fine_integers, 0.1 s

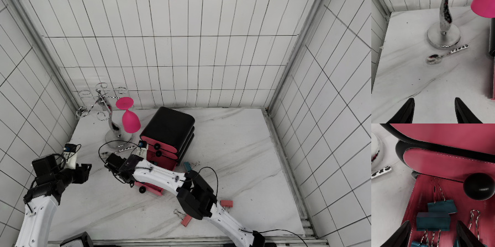R 344 120 78, 65 -13 -75, -19 -98 0, 60. L 294 359 156, 75 -7 -65, -8 -100 0, 55. Camera -115 -57 901, 65 -1 -76, -1 -100 0
34366,12016,7794,28599,-2692,10905,5960,29398,35871,15552,28213,-1187,12897,5454

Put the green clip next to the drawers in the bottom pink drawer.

33975,11388,9756,28422,-2446,10512,5856,29394,35877,15546,28212,-1173,12891,5548
